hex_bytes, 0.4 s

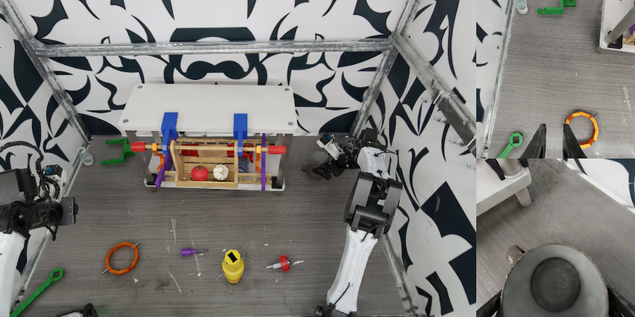R 307 824 654, -52 70 49, 68 -1 73, 92. L -451 666 375, -6 82 57, 99 1 10, 18. Camera 889, 0 77 63, 100 1 0

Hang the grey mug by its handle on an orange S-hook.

7E77F284A7FA7F7810000800800800800800800CE1
